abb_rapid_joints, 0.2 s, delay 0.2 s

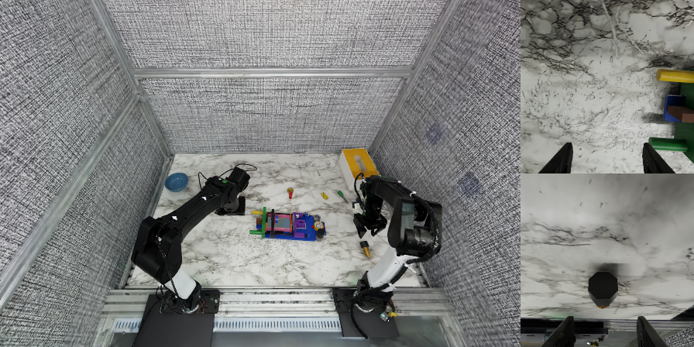R joints -11 103 68 -75 8 -17, 226 -371 68, -35 -7 -93, 13 -99 3, 50. L joints -29 92 72 -58 -8 -28, 300 164 133, 25 1 -97, 0 -100 -1, 54. Camera -138 52 897, 64 0 -77, 0 -100 -1
T_ROB_R: MoveAbsJ [-10.8,102.7,68.0,-74.6,7.9,-16.8], vmax, fine, tool0;
T_ROB_R: g_MoveTo 49.6;
T_ROB_L: MoveAbsJ [-29.0,91.8,72.5,-58.2,-7.8,-28.4], vmax, fine, tool0;
T_ROB_L: g_MoveTo 53.7;

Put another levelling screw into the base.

T_ROB_R: MoveAbsJ [-11.3,102.7,66.8,-73.8,6.7,-18.6], vmax, fine, tool0;
T_ROB_R: g_MoveTo 49.8;
T_ROB_L: g_MoveTo 54.1;
